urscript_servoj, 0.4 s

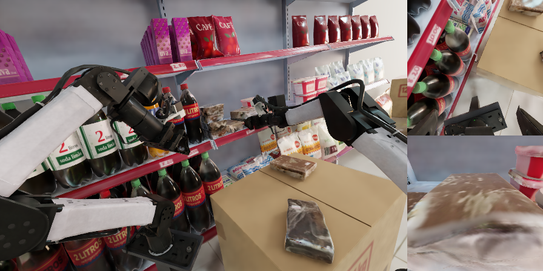R joints 30 146 125 11 -19 -4, 599 104 594, 64 75 -18, 76 -65 0, 76. L joints -16 36 66 -86 1 2, 121 263 659, 55 -18 -82, -31 -95 0, 91. Camera -252 -8 827, 87 40 -30, 36 -92 -18
servoj([0.5180, 2.5548, 2.1756, 0.1850, -0.3358, -0.0709]) # right
rq_move(44) # right
servoj([-0.2803, 0.6280, 1.1565, -1.4926, 0.0214, 0.0300]) # left
rq_move(1) # left

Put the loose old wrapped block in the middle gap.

servoj([0.5179, 2.5709, 2.1603, 0.1648, -0.3314, -0.0740]) # right
rq_move(156) # right
rq_move(0) # left
